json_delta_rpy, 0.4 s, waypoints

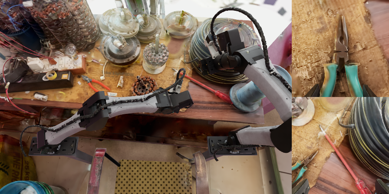R 309 -285 194, 45 17 -88, 35 -94 0, 86. L 216 -143 28, 51 -22 -83, -41 -91 -1, 57. Camera -149 -19 909, 40 0 -92, 0 -100 -1

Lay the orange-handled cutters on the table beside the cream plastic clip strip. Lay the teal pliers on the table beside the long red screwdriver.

{"right": {"position": {"x": 1.0, "y": 0.6, "z": -0.8}, "rotation": {"roll": -0.1, "pitch": 0.1, "yaw": 0.2}, "grip": 0.93}, "left": {"position": {"x": 8.0, "y": -4.0, "z": -10.0}, "rotation": {"roll": -0.2, "pitch": -0.9, "yaw": 0.5}, "grip": 0.18}}
